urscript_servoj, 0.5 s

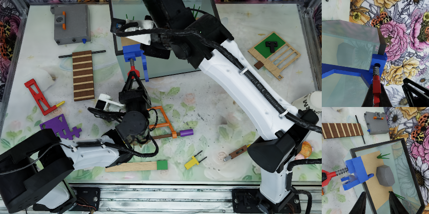R joints 42 117 128 -56 1 -47, 404 54 285, 54 46 -70, 83 -18 52, 34. L joints -55 96 32 66 -62 -100, 333 95 187, 99 13 1, -4 20 98, 9. Camera -1 3 844, 34 2 -94, 1 -100 -2
servoj([0.7273, 2.0425, 2.2273, -0.9763, 0.0172, -0.8124]) # right
rq_move(162) # right
servoj([-0.9525, 1.6806, 0.5670, 1.1481, -1.0824, -1.7480]) # left
rq_move(232) # left

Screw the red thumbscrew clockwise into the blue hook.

rq_move(161) # right
servoj([-0.9679, 1.6769, 0.5770, 1.1248, -1.1168, -1.7545]) # left
rq_move(255) # left
